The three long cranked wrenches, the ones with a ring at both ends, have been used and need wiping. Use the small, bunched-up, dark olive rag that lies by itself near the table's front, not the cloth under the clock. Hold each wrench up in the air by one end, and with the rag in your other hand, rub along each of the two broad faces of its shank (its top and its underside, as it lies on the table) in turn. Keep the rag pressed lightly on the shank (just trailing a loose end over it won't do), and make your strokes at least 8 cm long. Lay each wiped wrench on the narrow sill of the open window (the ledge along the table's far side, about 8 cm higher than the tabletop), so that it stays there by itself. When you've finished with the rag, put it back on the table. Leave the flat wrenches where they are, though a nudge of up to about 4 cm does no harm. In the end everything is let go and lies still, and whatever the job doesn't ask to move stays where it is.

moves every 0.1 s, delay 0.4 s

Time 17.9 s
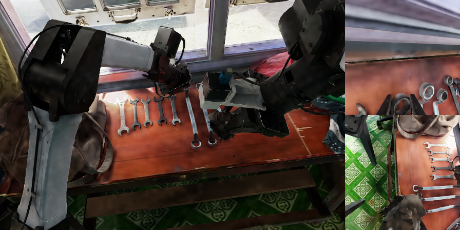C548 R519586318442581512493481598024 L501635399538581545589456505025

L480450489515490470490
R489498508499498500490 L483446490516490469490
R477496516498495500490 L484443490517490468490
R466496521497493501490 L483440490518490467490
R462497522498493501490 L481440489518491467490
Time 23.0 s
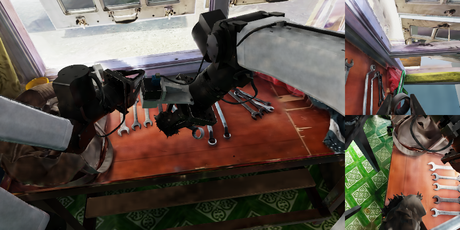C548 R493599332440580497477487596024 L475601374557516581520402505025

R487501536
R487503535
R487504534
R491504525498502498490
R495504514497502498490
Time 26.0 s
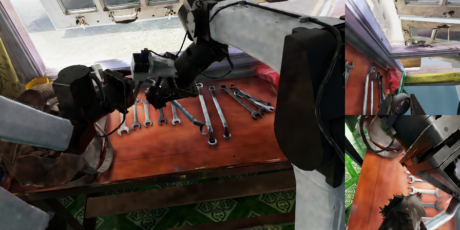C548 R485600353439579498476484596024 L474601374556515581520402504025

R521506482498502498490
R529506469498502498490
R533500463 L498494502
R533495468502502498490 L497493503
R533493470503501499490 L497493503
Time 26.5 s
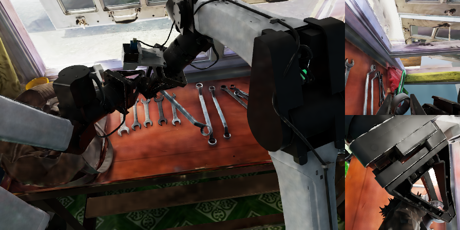C548 R480601359438579497476484596024 L475601373557516580520402505025

R532495469503501499490 L497494502
R530497469503500499490 L498496502
R529497467 L498497501
R528496466 L498498501
R520495472
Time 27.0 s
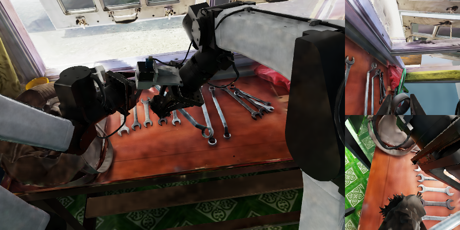C548 R490602345439579495477488596024 L476602373558516580520402505025

R513493480
R496486492
R484482498
R498469511
R516460524
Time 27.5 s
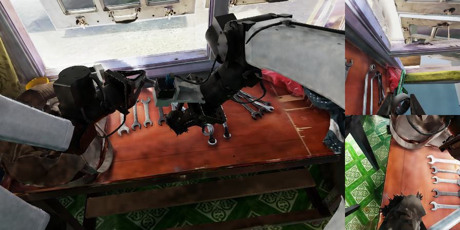C548 R499602334440580497477487596024 L475601373558515580520402504025

R534480528498502499490
R540503521496501499490
R532518507493498499490
R526523506495496500490
R521522509499495502490
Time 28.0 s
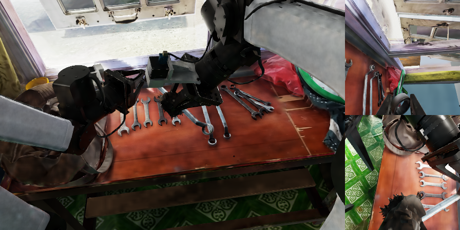C548 R498591340439579502477480595024 L475600373557515581520402504025

R520521510501496503490
R514515507501497503490
R503515501502495504490
R495516495502494504490
R491519492501494505490
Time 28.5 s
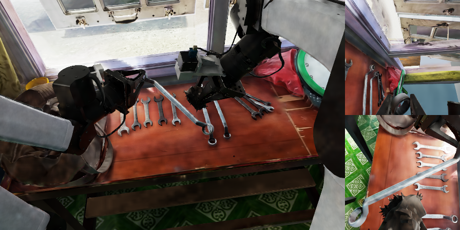C548 R511598348442581499478485596024 L475600373557515581520402504025

R490517493501494504490
R491512494501495504490
R492510495501495504490
R493511494500496504490
R493512494500496504490
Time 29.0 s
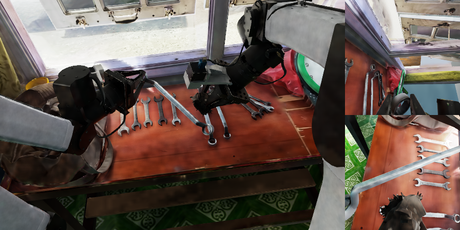C548 R513605349441581499475483595024 L475601373557515580520402504025

R493512493499496504490
R493510493499497504490
R495507493499498503490
R496505493498498503490
R497502494498498503490
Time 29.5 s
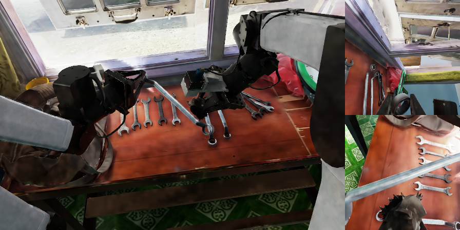C548 R511608350440580500471479593024 L475601373557515580520402504024

R497501494498498503490
R497501494498499503490
R498501494498499503490
R498502494498499502490
R499502495
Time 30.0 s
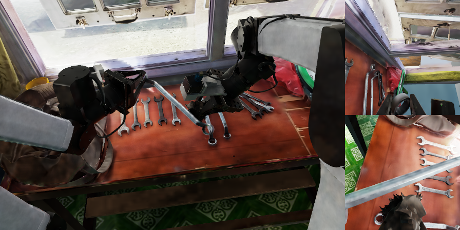C548 R510610349439579499470478593024 L475601373557515580520402504024

R500501496
R500501497
hold
hold
hold
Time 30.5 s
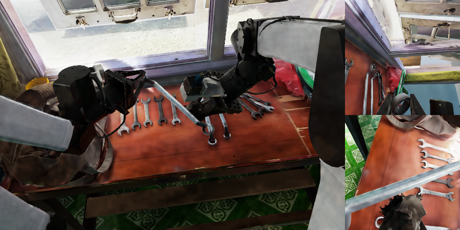C548 R510611348437578498469478593024 L475601373557515580520402504024

hold
R493496496
R486493492500499500490
R485490488
R488485488
R491482499503502501490
R488482507503502501490
R480484520503501500490
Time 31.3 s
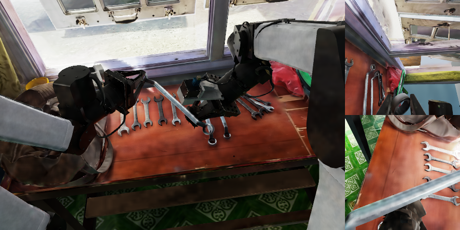C548 R507612346437578495468480593024 L475601373558515580520402504024

R472484532504501500490
R471488536503501501490 L501502500
R471492536 L501503499
R471494536 L502503498
R473493534 L502503498
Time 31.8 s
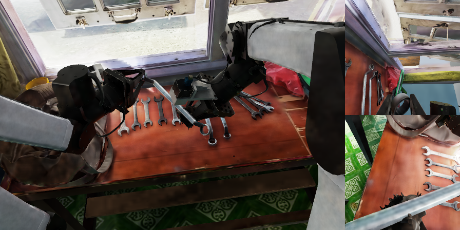C548 R503609347438578495468480593024 L475600374558514580519402504024

R474494532 L502503498
R475494531 L501503498
R480495525 L501503498
R487497517 L501503498
R500496496 L501503498
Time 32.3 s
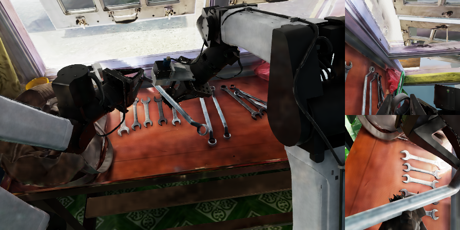C548 R493609361437578497468478592024 L474600374556514582520402504024

R507494482 L501502498
R515494470 L501502499
R520483469504501501490
R519475478509501502490
R519476477509500503490
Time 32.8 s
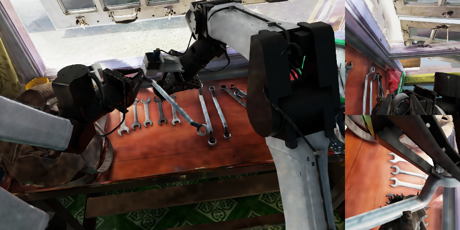C548 R489610366438578495468480593024 L474600374556515581520402504024

R520482474508500503490 L498501501
R518485475507499502490 L498501501
R518485475507499502490 L498501501
R518485475507499502490 L498501501
R514487480507499502490 L498501501
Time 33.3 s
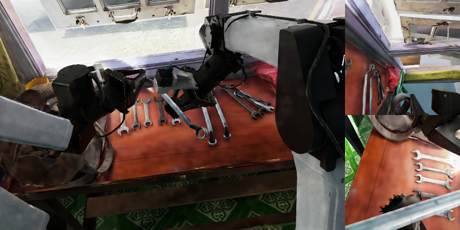C548 R497611352439579493469485594024 L475600373558515580520402504024

R509487489507499502490
R495487508506499502490
R484487519504499502490
R477487531504500502490
R471489540504500502490
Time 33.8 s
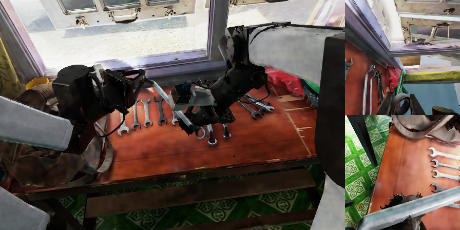C548 R504610340439579494469483594024 L475600373558515580520402504024

R473491537503500502490
R473492539 L502500499
R474492540 L503500499
R475492536 L502500499
R476493534 L502500499
